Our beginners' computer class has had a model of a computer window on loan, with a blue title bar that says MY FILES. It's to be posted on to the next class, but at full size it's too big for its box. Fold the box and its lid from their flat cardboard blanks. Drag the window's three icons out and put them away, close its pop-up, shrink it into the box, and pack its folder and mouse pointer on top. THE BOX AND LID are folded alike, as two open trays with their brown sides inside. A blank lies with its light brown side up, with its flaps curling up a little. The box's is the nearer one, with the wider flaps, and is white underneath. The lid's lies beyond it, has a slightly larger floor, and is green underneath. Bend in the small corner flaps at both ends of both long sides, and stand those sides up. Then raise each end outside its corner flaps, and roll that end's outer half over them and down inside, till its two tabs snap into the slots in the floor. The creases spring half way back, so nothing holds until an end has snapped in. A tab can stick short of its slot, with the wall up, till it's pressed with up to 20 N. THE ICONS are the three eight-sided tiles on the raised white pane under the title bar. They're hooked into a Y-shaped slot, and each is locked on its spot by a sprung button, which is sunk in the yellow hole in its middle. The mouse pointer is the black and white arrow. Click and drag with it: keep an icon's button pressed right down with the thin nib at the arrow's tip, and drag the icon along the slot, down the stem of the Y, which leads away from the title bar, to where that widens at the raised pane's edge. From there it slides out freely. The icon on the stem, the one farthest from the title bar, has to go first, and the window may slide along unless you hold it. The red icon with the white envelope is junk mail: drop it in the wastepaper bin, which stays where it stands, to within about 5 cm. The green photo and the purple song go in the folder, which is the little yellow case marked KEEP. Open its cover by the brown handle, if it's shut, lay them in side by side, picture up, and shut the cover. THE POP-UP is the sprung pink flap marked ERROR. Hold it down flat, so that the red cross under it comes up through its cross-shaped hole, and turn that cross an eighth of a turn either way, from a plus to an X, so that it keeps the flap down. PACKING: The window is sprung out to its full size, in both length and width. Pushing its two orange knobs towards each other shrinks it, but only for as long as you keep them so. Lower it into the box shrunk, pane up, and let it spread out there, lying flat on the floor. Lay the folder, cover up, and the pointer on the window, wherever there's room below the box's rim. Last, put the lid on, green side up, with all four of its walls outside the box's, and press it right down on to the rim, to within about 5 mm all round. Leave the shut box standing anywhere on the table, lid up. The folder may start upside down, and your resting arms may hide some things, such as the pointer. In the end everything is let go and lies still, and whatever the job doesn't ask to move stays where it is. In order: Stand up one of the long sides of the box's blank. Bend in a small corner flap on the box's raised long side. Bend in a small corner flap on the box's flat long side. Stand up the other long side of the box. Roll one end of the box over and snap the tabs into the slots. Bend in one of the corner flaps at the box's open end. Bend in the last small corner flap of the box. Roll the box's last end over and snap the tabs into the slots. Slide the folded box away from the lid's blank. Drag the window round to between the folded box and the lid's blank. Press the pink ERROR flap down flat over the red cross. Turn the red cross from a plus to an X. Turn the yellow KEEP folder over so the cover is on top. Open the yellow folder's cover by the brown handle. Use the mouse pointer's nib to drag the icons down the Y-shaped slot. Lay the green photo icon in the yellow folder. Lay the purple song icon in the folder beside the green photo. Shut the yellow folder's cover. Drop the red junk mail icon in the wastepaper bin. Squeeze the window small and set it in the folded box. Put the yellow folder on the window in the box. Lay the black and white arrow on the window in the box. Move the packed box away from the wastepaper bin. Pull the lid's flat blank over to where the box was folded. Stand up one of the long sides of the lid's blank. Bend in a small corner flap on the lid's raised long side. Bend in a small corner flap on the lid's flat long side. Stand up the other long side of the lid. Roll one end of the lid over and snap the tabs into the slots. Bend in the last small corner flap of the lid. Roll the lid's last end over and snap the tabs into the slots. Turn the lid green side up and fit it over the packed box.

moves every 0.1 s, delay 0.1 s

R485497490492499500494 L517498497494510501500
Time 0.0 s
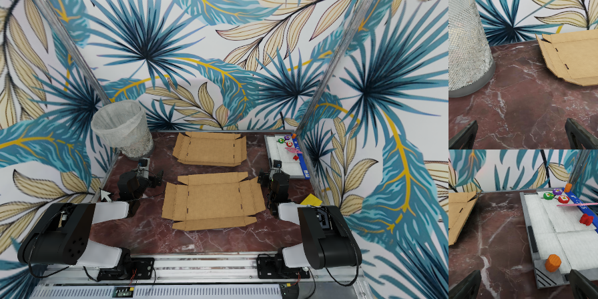C552 R562677359514537592599500485095 L413675362507536593599509489095

R470495481485497501494 L534497494489521502500
R458489474480496501490 L548492493485529504500
R459486473478498501493 L558487492484535504500
R463495468473500500490 L561493487481537506495
R466504462469501499494 L560501480479538508495
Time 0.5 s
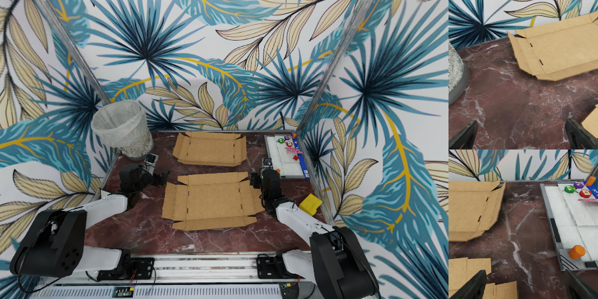C552 R547672353505551586600500495082 L425672362527548583593509464094

R468506458468501498491 L559504476478538511495
R469502457469502498493 L558506474479538512500
R469500457470502498490 L556508473479538514500
R469501457469501497493 L553509472480537515500
R470502456469501496491 L551506471481537516500
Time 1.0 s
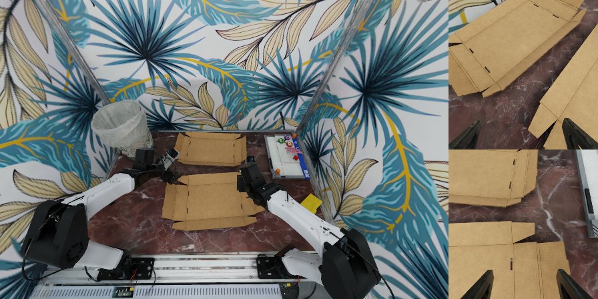C552 R528669341499577564600500502067 L448670359550568554567510426088

R469500456469500497494 L549504471482536516500
R467498455470500497490 L548502470484536518495
R466496455470499498493 L546502469485536519495
R474503460475500497494 L534508474487530517500
R483510466479500497500 L521514480489524515500
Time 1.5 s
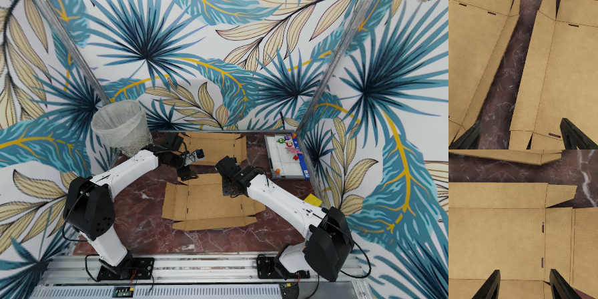C552 R511666329497593536600501507053 L471668355551584520526507404084

R495522475485501497500 L504523490491515511500
R500528485490502497500 L497526499493508508500
R502521492495502498500 L495519500496504505500
R502515494497501498500 L496508500498503502500
R501507497 L497500499
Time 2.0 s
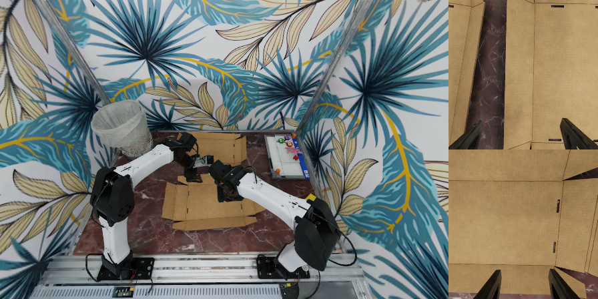C552 R508673322499598521600500507051 L475676353543590506510502400084

R500503498 L498498499
R502503497 L498498499
R502504496 L499498498
R503504496 L499498498
R503504496 L499498498
R503504495498501498500 L499498498
R503504495498501498500 L499498498
R503504495498501498500 L499498498
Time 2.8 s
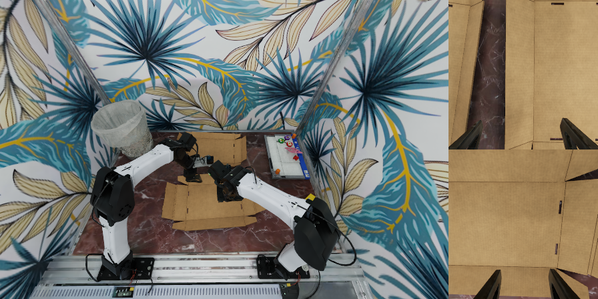C552 R507673322498598522600501506051 L475677353543590506509502400084

R503503496 L499498499
R503504496498500498500
R503503496498500498500
R503503496 L501500499
R503503496 L502500499
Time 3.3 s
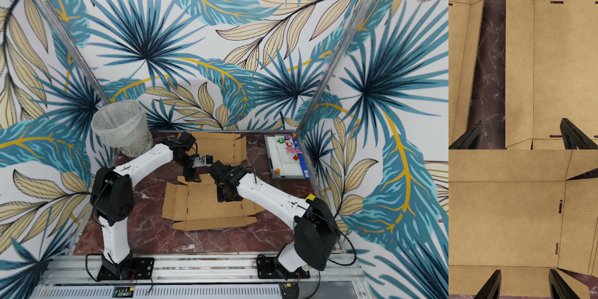C552 R507674322498598522600501506051 L474676353543590505508502400084

R503503496 L502500499
R503503496 L502500499
R503503496498500497500 L502501499
R503503496 L502501499
R502502498 L502501499
R502501499 L502501499
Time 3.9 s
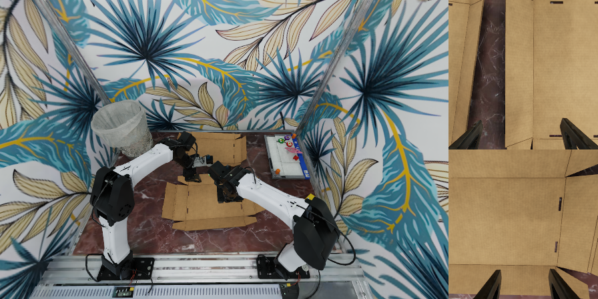C552 R508674321499598520600500506051 L474676353543590505508502400084

L502501499
L502500499
R502511501 L503510500
R503522501 L504520500
R504531502 L505529501
R503533505 L504536500498499500500
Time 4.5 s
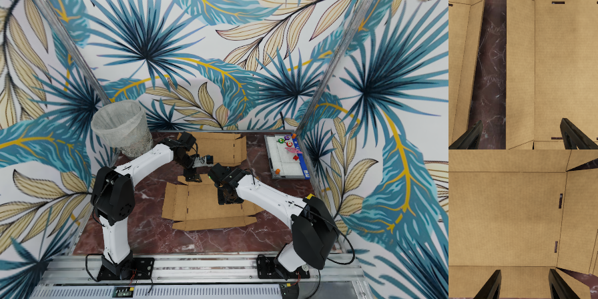C552 R509678320501598518600498506051 L474678353543590505508502400084

R500530509503499502500 L504537501
R498528511504499503500 L505534502
R498519512504499503500 L504524502
R497516512504499503500 L505520501
R497513512503499503500 L505518501
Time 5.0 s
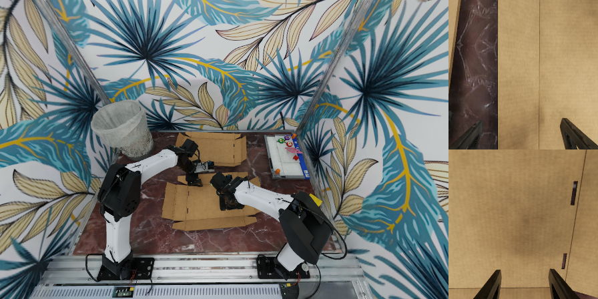C552 R510691319502598518600497506051 L475689354542591504508500400084

R499514510503499502500 L504519499
R500514508 L504520498
R500509507 L503516496
R500505505501499501500 L503510497
R502504503500499500500 L502507496
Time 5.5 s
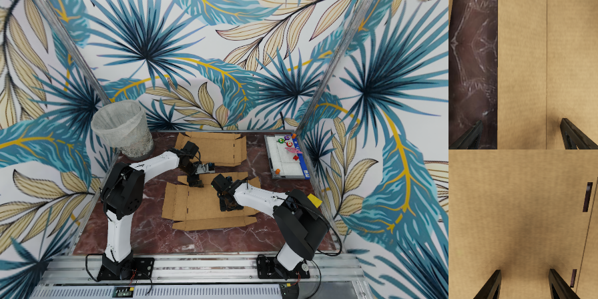C552 R510696320501598519600498506051 L475694355543590505508501400084

R502505502 L502506496
R504506500498499499500 L502507495
R505508498497499498500 L502507495
R506509497497499498500 L502507495
R506509497497499498500 L502507494
R506509497497499498500 L502507494
R505509498497499498500 L502507494
R505509497497499498500 L501507494
R506509497497499498500 L501507494
R506509497497499498500 L501507494
R506509498497499498500 L502507494
R506509497497499498500 L502507494
R505509497497499498500 L502506495
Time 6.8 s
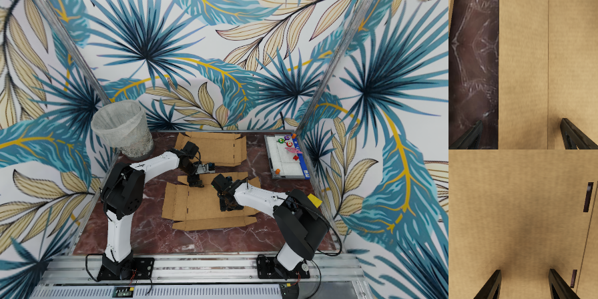C552 R510696320500598518600498507051 L476694355543590505509502400084

R506509497497499498500 L501505496
R506509497497499498500 L501505496
R506509497497499498500 L501505496
R505509498497499498500 L501505496
R506509498497499498500 L501505496
R505509497498499498500 L501504496
R505509497498499497500 L501503498
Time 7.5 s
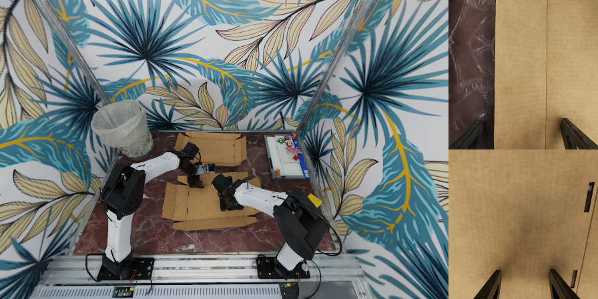C552 R510696320500598518600499507051 L476695354543590505509501400084

R505508497498499497500 L501502499
R505508497498499497500
R506508498498499497500 L501501499
R506508498498499497500 L500502499
R505508497498499497500
R505508498498499497500
R506508497498499497500
R505508498498499497500
R505508498498499497500
R505508497498499497500
R505508498498499497500 L500499499
R506508497498499497500 L500497499
R505508497498499497500 L500496498
R506508498498499497500 L500495497
R506509497498499497500 L500494494
R505508497498499497500 L500494492
R505508498498499497500 L500493492
R505508498498499497500 L500492491
R506508497498499497500 L500490492500500501494
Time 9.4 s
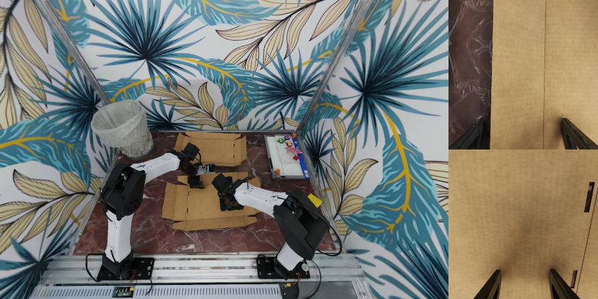C552 R510696320500598518600499507051 L476695354544590505510500400083

R506508497498499497500 L499489493500500501494
R505508497498499497500 L498488494500500501493
R505508498498499497500 L498486495
R506508497498499497500 L498485496500500501495
R506508497498499497500 L498484497
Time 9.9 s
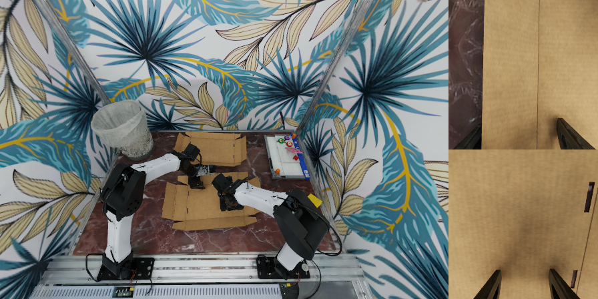C552 R510696320500598518600499507051 L477695352544590503509499400074

R506508497498499497500 L498482497500500501495
R505508498498499497500 L498481497
R505508498498499497500 L498480497500500500494
R506508497498499497500 L498480496
R506508497498499497500 L498479495499500500494
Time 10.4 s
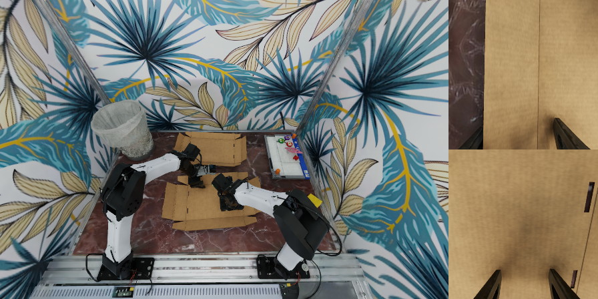C552 R510696320500598518600499507051 L477695352543590504510499400066

R506508498498499497500 L498479493
R506508497498499497500 L498478492498500500494
R505508497498499497500 L498477491
R506508497498499497500 L498477490497500500491
R506508498498499497500 L498477489497500500492
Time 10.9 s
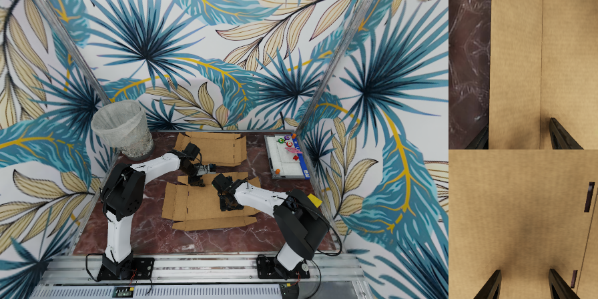C552 R510696320500598518600499507051 L477694353543590505510500400057

R506508498498499497500 L498477487496500500487
R505508498498499497500 L499478485495501499490
R506508497498499497500 L499480483494501499484
R506508498498499497500 L499481482493501499489
R506508498498499497500 L499482479492501500482
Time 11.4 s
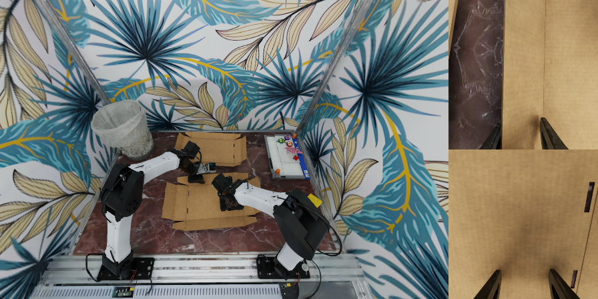C552 R510696320500598518600499507051 L477692354543590506510502401035

R506508498498499497500 L499484477491501500487
R505508498498499497500 L499484478491501500483
R506508498498499497500 L498487482492501500489
R506508498498499497500 L498488485493500500483
R506508498498499497500 L498489492496500501488
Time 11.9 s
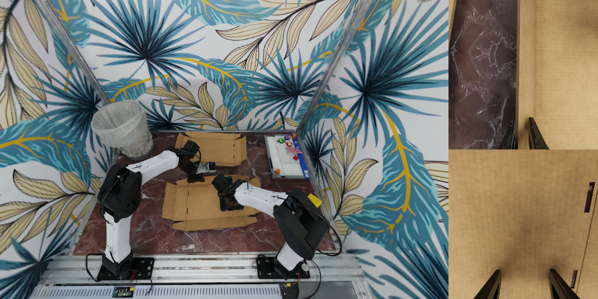C552 R510696320500598518600499507051 L477689351545589500509495401008

R506508497498499497500 L497491499
R506508497498499497500 L497491503
R506508498498499497500 L497491502
R506508497498499497500 L497491502
R506508497498499497500 L497491503
R506508497498499497500 L497491503
R506508497498499497500 L497491503
R506508498498499497500 L497491502
R506508497498499497500 L497491502
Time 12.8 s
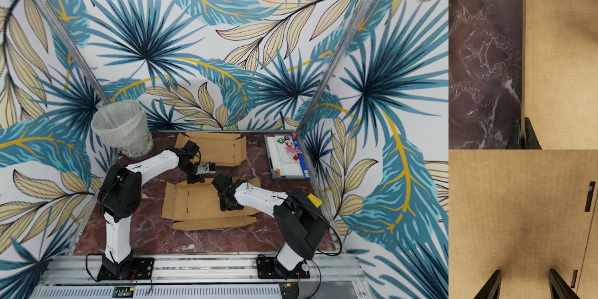C552 R510696320500598518600499507051 L477689349545589498509493401003

R506509497498499497500 L497491503
R506509497498500497500 L497491503
R506508498498500497500 L498491503
R506508498498500497500 L498491503
R506508498498500497500 L497491503
R506508498498500497500 L497491503
R506508497498500497500 L498491503
R506508497498500497500 L498491503
R505494499499500498500 L498491503
R504479501 L498491503
R502464503501500499500 L497491503
R500464505 L498493503
R497454510505501503500 L498495503
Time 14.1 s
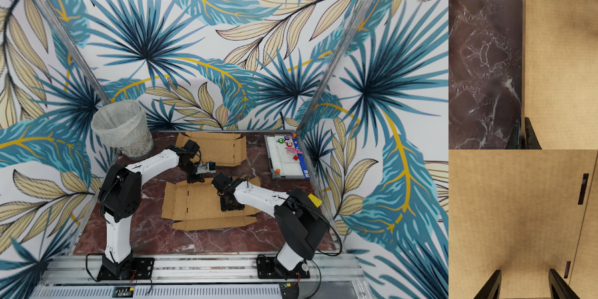C552 R511693319502599515600497507051 L477688349544590497509492401003

R498447512505501504500 L498495503
R498444513505502504500 L498495503
R503449519502508506484 L496495504503503500498
R509457522498514508484 L494495505503505500498
R514463525495519510478 L492495507503507500498
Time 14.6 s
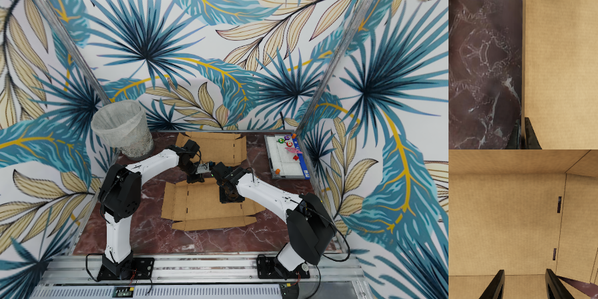C552 R511679324499599517600500503040 L477687349543590497509492401003

R513467525493521511486 L491496507502508500498
R510471524491521511480 L490499506501508500498
R509473522490521512487 L489503505500508500498
R507477519491519511484 L487504505500511500498
R506480515492516510491 L486503506500514500498
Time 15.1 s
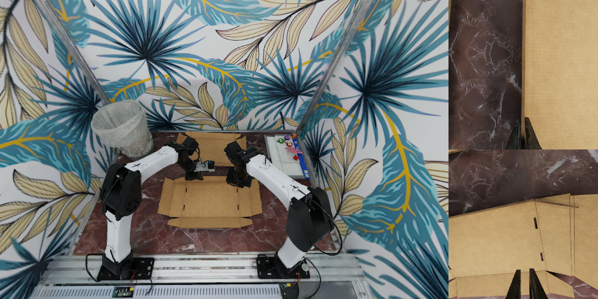C552 R516669335491599509596511476005 L475685351543590495502494400003

R502490507494510507500 L480502508500519499498
R499498503497506505500 L475502509500524499498
R498506501499503503500 L473503507499525499498
R498511501 L475503503499525500498
R499509502 L482503496498520500498
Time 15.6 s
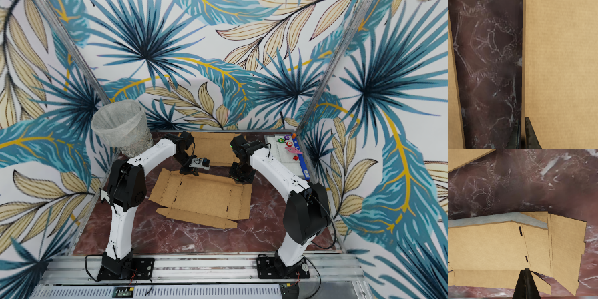C552 R517669337486599504592515465000 L468685357541591488482496402003

R499508504 L488503493498514499498
R498506506503501502500 L492504492498509499498
R499507505502501502500 L494504495498507499498
R499506505502501502500 L495504497498505499498
R498505506503501502500 L495504498498504499498
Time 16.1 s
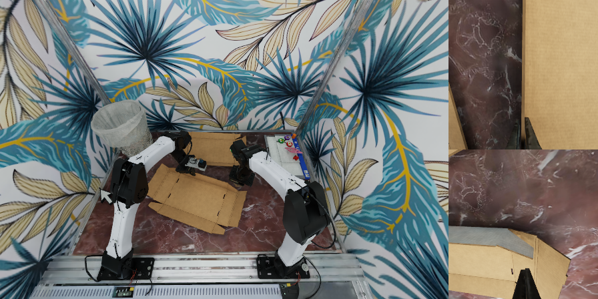C552 R517674336486599503592514464000 L465686356539591482469495405003

R499506506502501501500 L496504498499504499498
R499506506 L496504498499504499498
R499502506 L496504499499503499498
R499500505 L496504499
R499498504 L496504499
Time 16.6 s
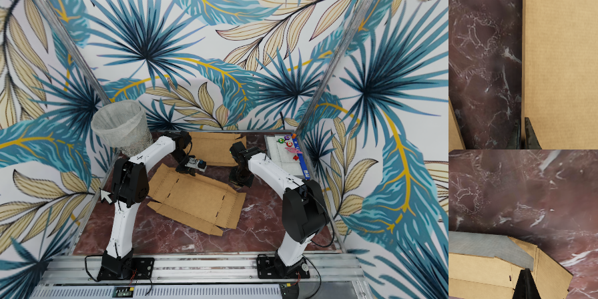C552 R517677337486599503592514464000 L465686356538590481467494406003

R500497504 L496503499
R500497503 L496503499
R500497503 L496503499
R500497503 L496504499
R500497503 L496504499
R500497503 L497503500
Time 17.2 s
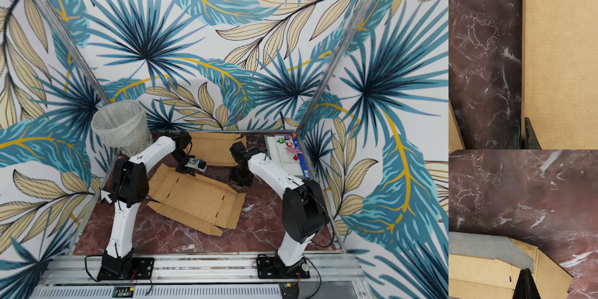C552 R517677337486599504592515465000 L464686356538590481466494406003

R500497503 L497503500
R500497503 L497503499
R500497503 L497503500
R500498502 L497502500
R500498502 L497502500
R500498502 L498502500
R500498501 L498502500
R500498501 L498502500
R499498501 L498502500
